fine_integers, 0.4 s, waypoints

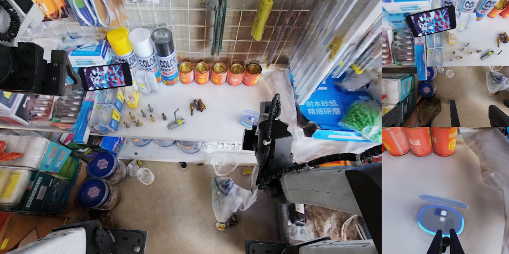R 352 -170 38, 86 -2 -52, -1 -100 2, 9. L 271 273 313, 45 1 -89, 0 -100 -1, 94. Camera 57 -7 575, 46 7 -89, 7 -100 -4
35180,-16993,3803,27188,-61,15344,906,27140,27333,31326,-30434,90,-7319,9400

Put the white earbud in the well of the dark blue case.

36095,-17130,3917,27017,187,16075,452,27133,27321,31339,-30437,93,-7324,9400
